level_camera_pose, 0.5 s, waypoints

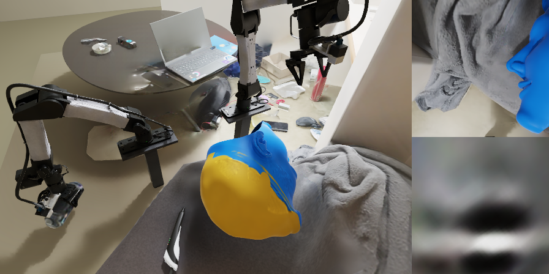R -568 912 507, -1 99 -16, -98 2 18, 71. L 327 410 658, 21 88 -41, -90 2 -43, 92. Camera 1007, 0 72 70, 100 0 0
R358728377499599484402502518071 L582603414521588459410502457092

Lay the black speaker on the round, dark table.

R381708374502597524401506485031
